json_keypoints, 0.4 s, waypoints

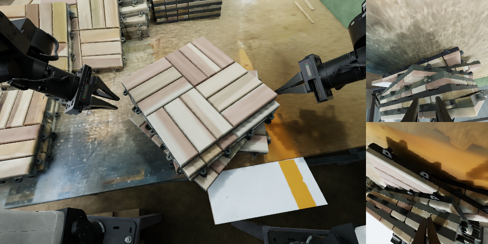R 344 -199 105, 14 64 -76, -88 -28 -40, 3. L 297 224 119, 13 -60 -79, 98 -3 19, 21. Camera 72 15 453, 46 8 -89, 5 -100 -6
{"right": {"points": [327.6, -276.3, 195.7, 354.3, -196.4, 109.5, 334.5, -202.6, 100.6]}, "left": {"points": [281.2, 296.7, 213.1, 317.3, 223.5, 122.8, 276.6, 224.9, 114.9]}}

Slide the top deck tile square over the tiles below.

{"right": {"points": [296.5, -279.9, 207.5, 333.3, -224.0, 104.6, 282.7, -227.7, 97.3]}, "left": {"points": [320.7, 308.3, 211.5, 369.0, 255.7, 107.0, 288.6, 249.0, 104.4]}}
